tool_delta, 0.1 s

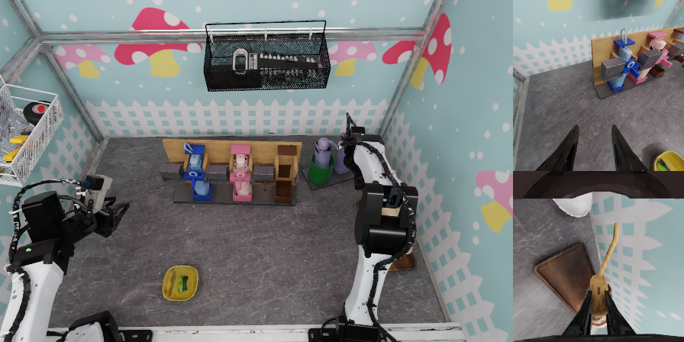R 388 757 512, 68 73 -4, 72 -67 -16, 17. L -364 671 410, 37 47 80, 91 0 -41, 43. Camera 882, 0 79 61, 100 0 0

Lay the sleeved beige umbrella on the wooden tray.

R480480529499489491483 L500500500500500500499
